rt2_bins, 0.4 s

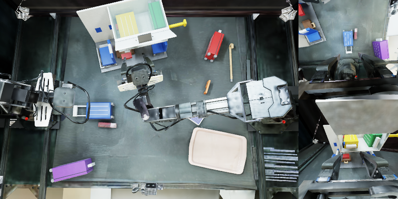R 151 64 179, 96 25 -16, 25 -97 -1, 57. L -17 278 205, 1 -30 -95, -100 -1 0, 62. Camera -112 0 867, 17 1 -99, 1 -100 -1

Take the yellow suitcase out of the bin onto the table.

0 145 132 126 129 128 131 22 128 128 128 128 128 128 2
